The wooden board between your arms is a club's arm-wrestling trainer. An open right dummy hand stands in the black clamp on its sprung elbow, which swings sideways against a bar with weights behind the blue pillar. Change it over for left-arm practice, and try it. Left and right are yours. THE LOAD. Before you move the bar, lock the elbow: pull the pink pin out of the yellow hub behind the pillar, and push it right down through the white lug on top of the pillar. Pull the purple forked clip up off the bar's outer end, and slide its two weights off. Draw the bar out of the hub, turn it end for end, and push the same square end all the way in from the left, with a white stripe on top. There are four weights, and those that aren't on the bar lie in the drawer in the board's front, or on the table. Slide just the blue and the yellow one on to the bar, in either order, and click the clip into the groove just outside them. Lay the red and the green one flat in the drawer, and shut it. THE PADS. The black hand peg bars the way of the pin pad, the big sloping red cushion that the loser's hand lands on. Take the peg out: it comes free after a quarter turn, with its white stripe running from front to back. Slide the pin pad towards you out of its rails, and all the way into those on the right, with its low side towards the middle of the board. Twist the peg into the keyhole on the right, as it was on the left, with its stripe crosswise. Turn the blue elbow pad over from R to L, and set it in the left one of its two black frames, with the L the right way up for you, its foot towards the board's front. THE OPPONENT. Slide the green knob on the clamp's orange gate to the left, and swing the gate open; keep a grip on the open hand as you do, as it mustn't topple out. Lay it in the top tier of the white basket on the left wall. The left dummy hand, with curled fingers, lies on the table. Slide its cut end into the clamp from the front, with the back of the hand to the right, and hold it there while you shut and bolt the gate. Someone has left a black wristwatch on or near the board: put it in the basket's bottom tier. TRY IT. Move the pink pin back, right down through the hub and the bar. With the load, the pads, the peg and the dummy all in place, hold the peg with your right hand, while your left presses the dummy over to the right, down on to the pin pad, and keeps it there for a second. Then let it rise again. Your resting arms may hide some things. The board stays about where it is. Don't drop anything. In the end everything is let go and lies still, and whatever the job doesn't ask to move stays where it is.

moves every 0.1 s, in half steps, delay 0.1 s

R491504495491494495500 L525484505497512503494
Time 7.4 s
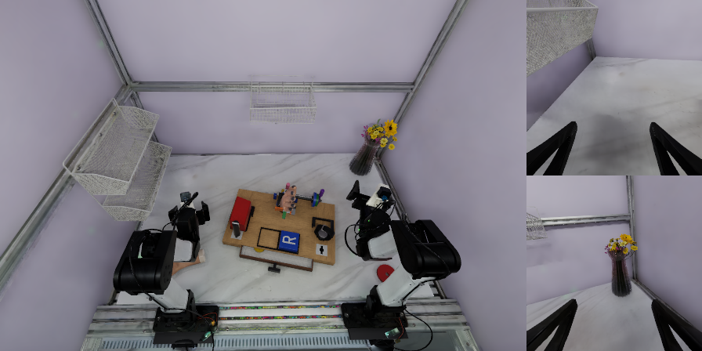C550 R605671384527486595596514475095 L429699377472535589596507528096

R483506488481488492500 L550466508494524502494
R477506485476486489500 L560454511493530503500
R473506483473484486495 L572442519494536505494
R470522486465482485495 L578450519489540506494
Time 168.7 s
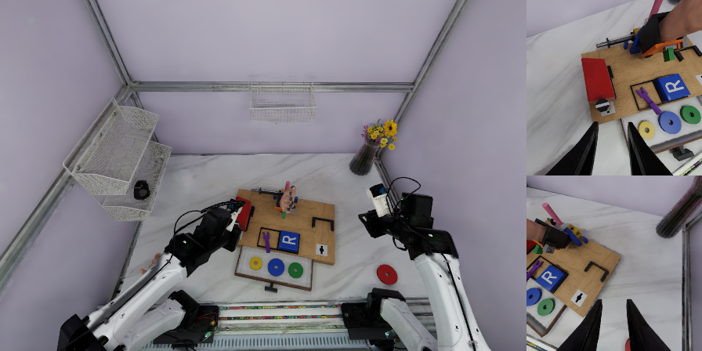C550 R588666349477570568594500533030 L480680343531572562590500456038

L482506519515462496500
L484504518515464496500
L485506517513466497500
L485508517513468497500
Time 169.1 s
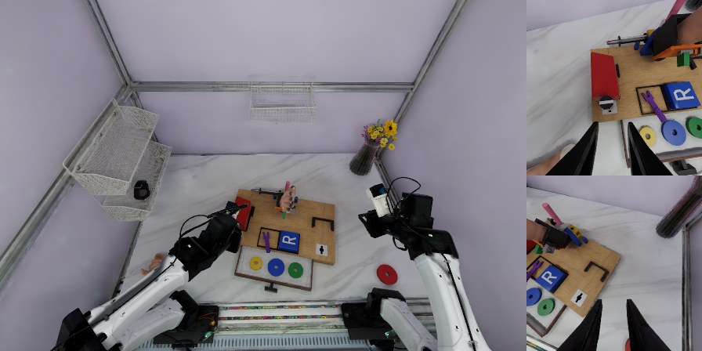C550 R588666349477570568594500533030 L479683343522571567595499470038

L485504517513474500500
L485500517513480500500
L487494519513484500500
L488496517511488501500
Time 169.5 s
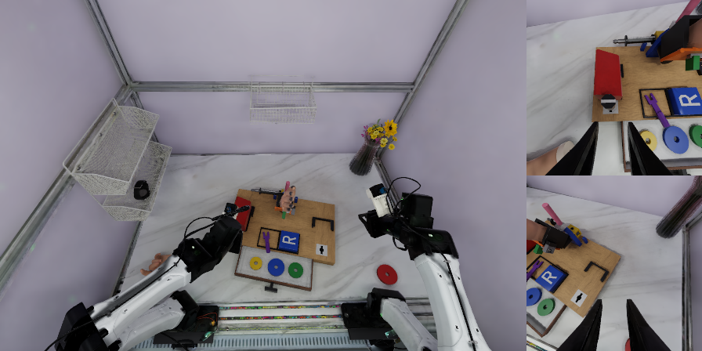C550 R588666349477570568594500533030 L479684343517570569597498477038

L490496516510490502500
L490498513510490502500
L492498512508492501500
L493498508506494501500
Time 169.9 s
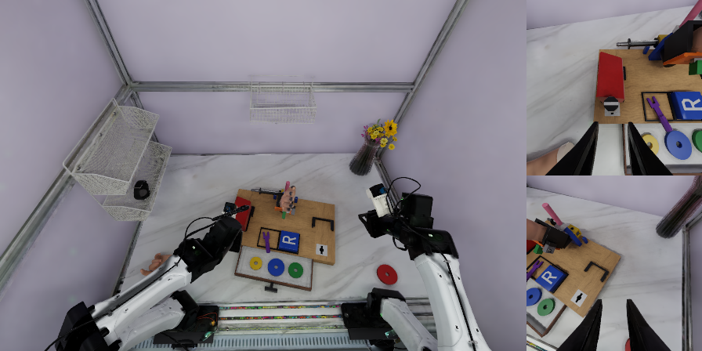C550 R588666349477570568594500533030 L478684344515568571598499480038

L497496505
L500496503
hold
hold
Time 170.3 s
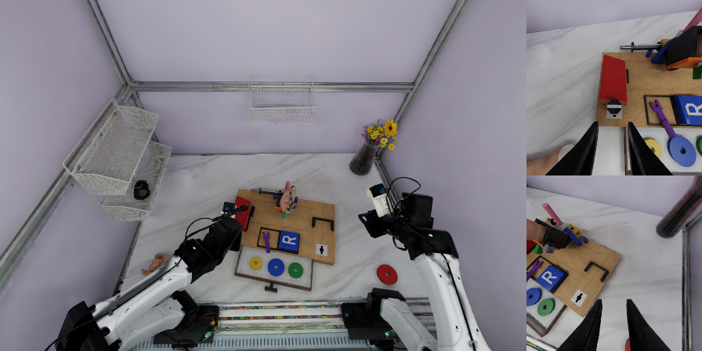C550 R588666349477570568594500533030 L477684345513567573598500483038

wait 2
L504512512
L505522522
L507528528
L507526525
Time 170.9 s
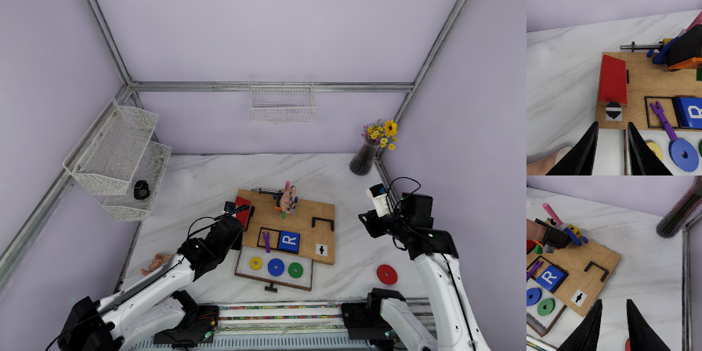C550 R588666349477570568594500533030 L478685346513567573599500483039

L511516520
L511510517503506497500
L508512516
L507514515
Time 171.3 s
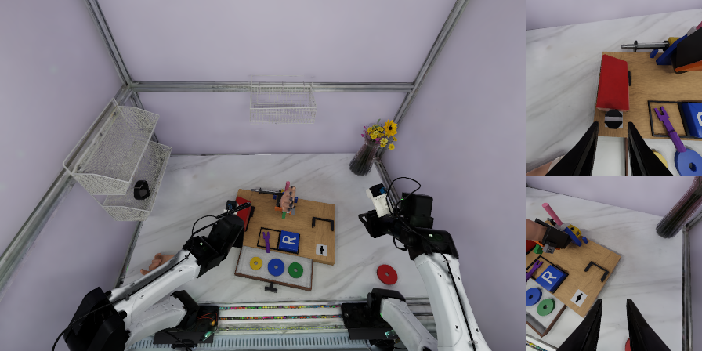C550 R588666349477570568594500533030 L478689350512567574599500484039

L507516515
L509514514
L506512511
L505508506
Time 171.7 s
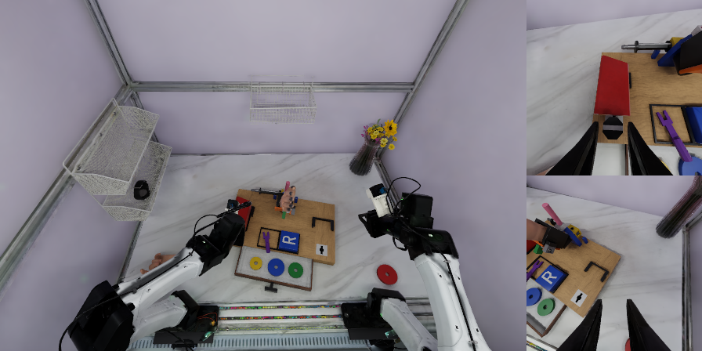C550 R588666349477570568594500533030 L479690352512566574599500484039

L503506503
L503506500
L502508499
L502508499
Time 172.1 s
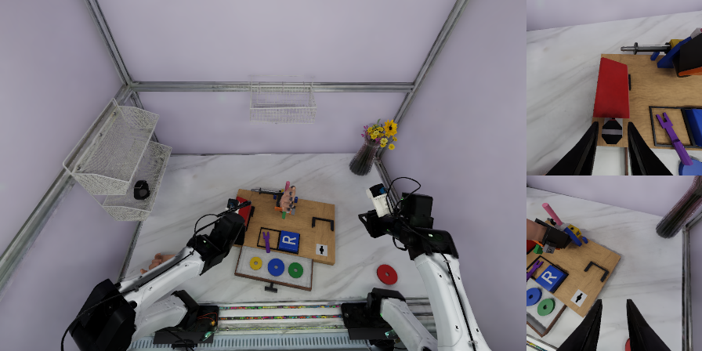C550 R588666349477570568594500533030 L479690353512566574599500484039

L500508497
L502506499
L502504499
hold
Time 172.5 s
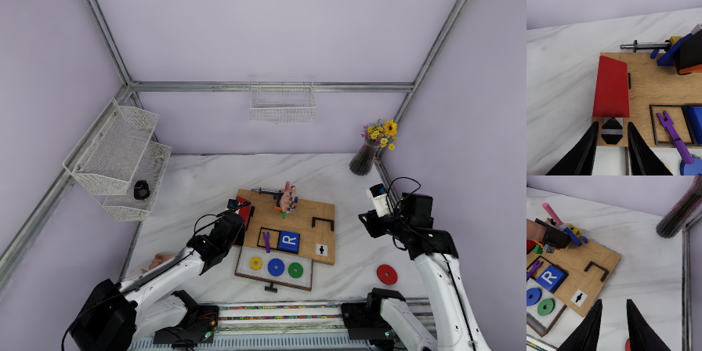C550 R588666349477570568594500533030 L479691353513566574598500483039

hold
L500500500500500500462
L500500500500498500462
L500500500500498500478
